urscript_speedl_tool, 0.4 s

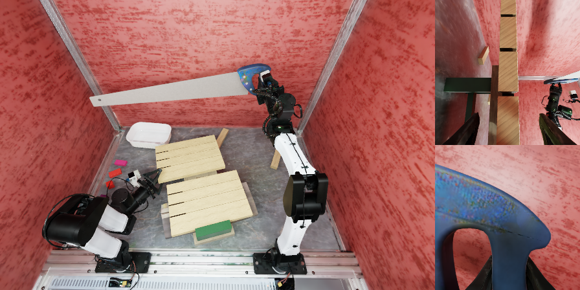R 185 416 687, -22 -33 92, 92 -38 8, 28. L -248 739 437, 56 0 83, 0 -100 0, 63. Camera 885, 0 77 64, 100 0 0

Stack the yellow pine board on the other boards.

speedl(in_tool([0.000, 0.000, 0.000, 0.00, 0.00, 0.00]), a=5) # right
rq_move(254) # right
speedl(in_tool([0.109, -0.012, 0.044, 0.03, -0.66, -0.09]), a=5) # left
rq_move(75) # left
